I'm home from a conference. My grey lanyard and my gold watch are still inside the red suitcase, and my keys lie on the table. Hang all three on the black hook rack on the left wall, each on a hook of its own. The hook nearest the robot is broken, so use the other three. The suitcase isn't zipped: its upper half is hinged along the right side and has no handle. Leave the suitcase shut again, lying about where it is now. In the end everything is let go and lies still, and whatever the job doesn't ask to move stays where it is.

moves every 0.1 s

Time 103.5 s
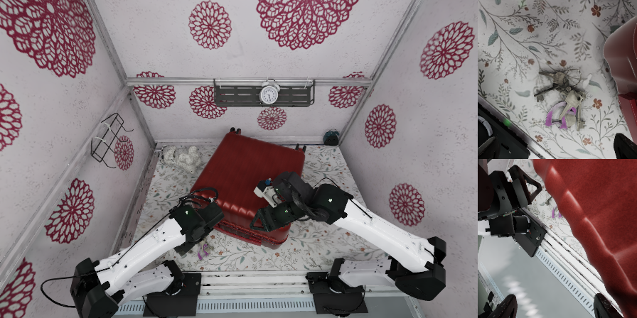C550 R520653315433574500566560545062 L461692314476595521575504566093

R567458519506510533490 L542563478501514499500
R564471527513514531484 L524560490508500494500
R561480533518516528489 L513550502511491490500
R555495539519516521485 L508529508509489492500
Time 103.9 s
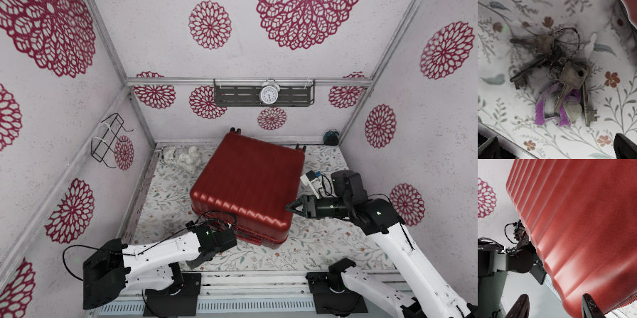C550 R546650328420553528560574530042 L467710308480595525580501560093

R551503543520515516490 L505514508507492495500
R547514543518512511486 L504504507505496498500
R547521541517511508491 L498503504503497501500
R544529537515509506487 L494504502502498503500
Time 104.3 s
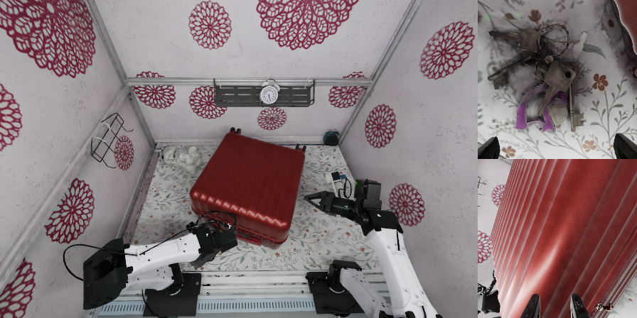C550 R566662343425542551558580519025 L470711310485595528577493563093

R542537534512508505491 L493504501501498503500
R534548527508505504487 L492503500500499503500
R528554522506503504491 L494502499
R512557512503499505487 L496501499
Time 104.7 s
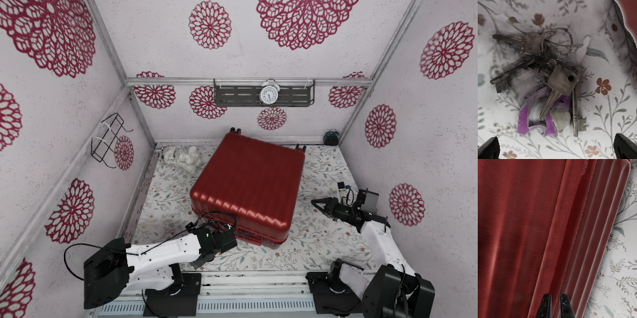C550 R578686350429542557552585503005 L469712310483594529577494564093

R500557505502496505492 L497501499
R488537504505494503500 L497501499
R483520506507494501500 L498500499
R487498510511494499500
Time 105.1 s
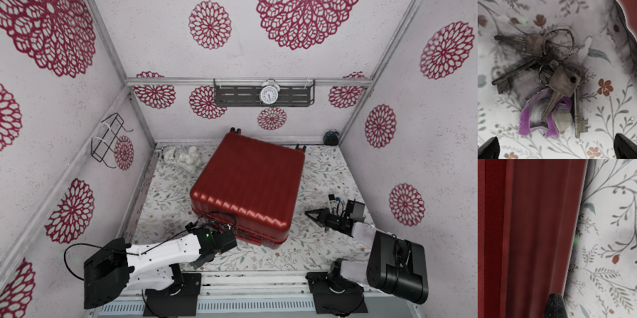C550 R575703347425542552548588498000 L469712310483594529577495564093

R494490512510497499500
R499488510508498499500
R498491507506498500500
R497492505505498500500
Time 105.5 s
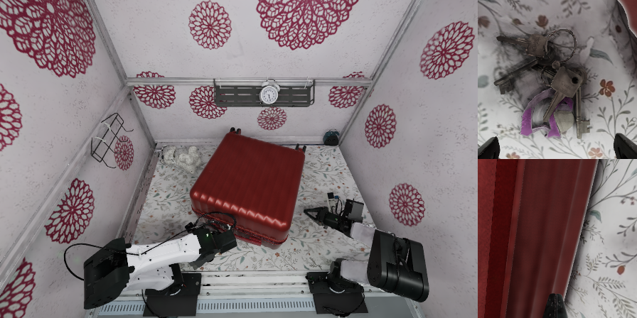C550 R575702349425540553548587502000 L468712310482594529577495564093

R497492504504498500500
R497493503503498500500
R498494502503498500500
R499495502
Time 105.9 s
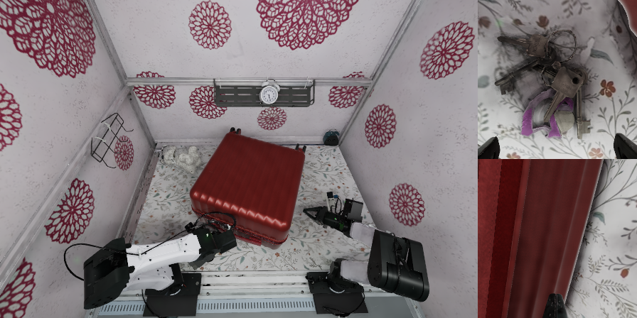C550 R574702350425539553548587504000 L468712310482594528577495564093

R500495502
R500495502
R500496502
R500498501
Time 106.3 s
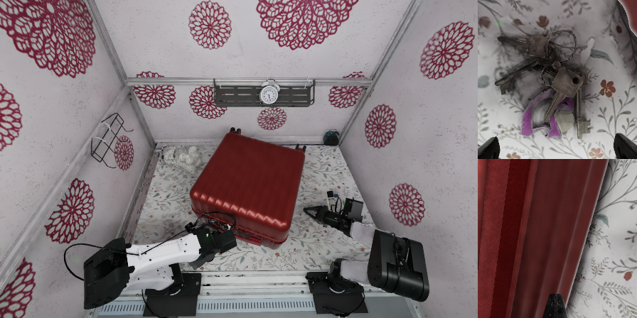C550 R574701350424538553548588505000 L468712310482594528577495564093

hold
hold
hold
L501506499
